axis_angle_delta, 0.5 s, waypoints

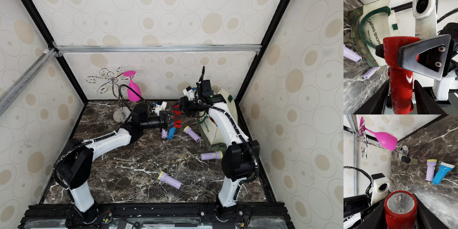R 417 -90 274, 28 79 -54, 11 -59 -80, 43. L 352 -99 270, 18 -98 -9, -16 -12 98, 50. Camera -120 -59 878, 64 -2 -77, -1 -100 1

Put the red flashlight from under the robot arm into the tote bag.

right position: 0.6 -2.7 0.8; rotation: -0.94 -0.31 -0.13 6.0; gripper: 2.9
left position: -2.3 4.2 -0.8; rotation: 0.74 -0.66 -0.09 10.1; gripper: 6.8
